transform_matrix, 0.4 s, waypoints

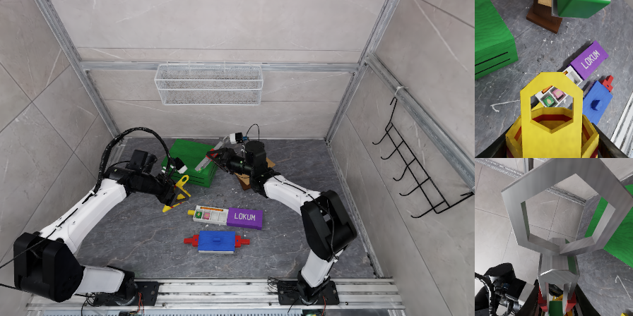R 395 29 264, 43 89 -11, 27 -25 -93, 25. L 289 139 182, 24 -61 -75, -74 -62 27, 67. Camera -138 -54 877, 65 -1 -76, -1 -100 1
right matrix: 0.860 0.271 0.433 0.395 -0.373 -0.246 0.895 0.029 0.349 -0.931 -0.110 0.264; gripper: 0.025
left matrix: 0.632 -0.738 0.237 0.289 -0.491 -0.617 -0.615 0.139 0.600 0.272 -0.752 0.182; gripper: 0.067

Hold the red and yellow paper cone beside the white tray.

right matrix: 0.849 0.252 0.465 0.391 -0.407 -0.250 0.879 0.038 0.338 -0.935 -0.109 0.250; gripper: 0.020
left matrix: 0.593 -0.751 0.289 0.297 -0.478 -0.617 -0.625 0.135 0.648 0.233 -0.725 0.200; gripper: 0.060
